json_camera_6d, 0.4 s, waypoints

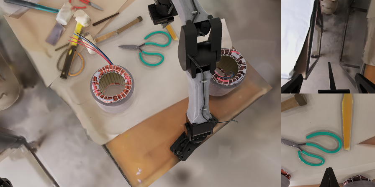R 82 -252 944, 1 34 94, 95 -29 10, 0. L -351 244 603, -30 -6 95, 68 -71 17, 92. Camera 940, 0 -28 -96
{"right": {"position": [0.082, -0.252, 0.944], "rotation": [-0.310, -0.892, 0.329, 0.951, -0.294, 0.097], "gripper": 0.000}, "left": {"position": [-0.351, 0.244, 0.603], "rotation": [-0.665, -0.703, -0.251, 0.683, -0.709, 0.175], "gripper": 0.092}}

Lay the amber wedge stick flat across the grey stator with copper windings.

{"right": {"position": [0.090, -0.281, 0.975], "rotation": [-0.376, -0.886, 0.273, 0.927, -0.360, 0.109], "gripper": 0.034}, "left": {"position": [-0.351, 0.244, 0.603], "rotation": [-0.665, -0.703, -0.251, 0.683, -0.709, 0.174], "gripper": 0.092}}
